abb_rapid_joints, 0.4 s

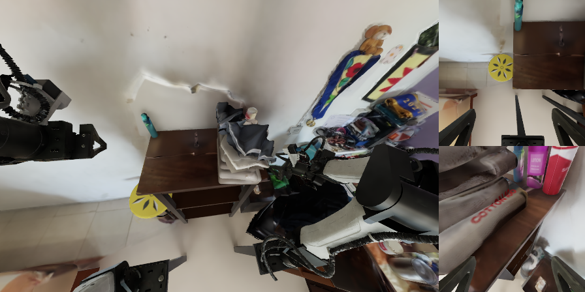R joints -39 103 44 -11 -65 -65, 333 -325 58, 68 61 -40, 65 -76 -5, 94. L joints 12 76 99 -83 5 10, 277 292 318, 51 1 -86, 1 -100 -1, 94. Camera 53 12 575, 60 -14 -79, -14 -99 6
T_ROB_R: MoveAbsJ [-39.4,103.2,43.9,-10.9,-64.8,-64.8], vmax, fine, tool0;
T_ROB_R: g_MoveTo 94.0;
T_ROB_L: MoveAbsJ [12.1,76.1,99.1,-82.8,5.5,10.3], vmax, fine, tool0;
T_ROB_L: g_MoveTo 94.0;

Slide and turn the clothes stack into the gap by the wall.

T_ROB_R: MoveAbsJ [-38.5,109.3,43.4,-4.6,-71.2,-68.4], vmax, fine, tool0;
